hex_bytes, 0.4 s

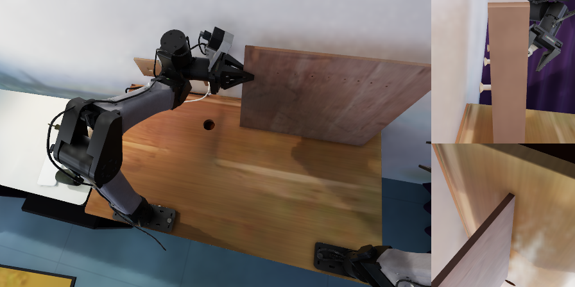R 476 587 147, -46 74 49, -20 45 -87, 59. L 33 470 333, 98 0 -21, -20 -14 -97, 9. Camera 722, -10 94 32, 99 11 0

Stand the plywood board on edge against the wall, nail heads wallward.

8057FA7F87FA80480D5897D27C07E98D382C7FEA7C
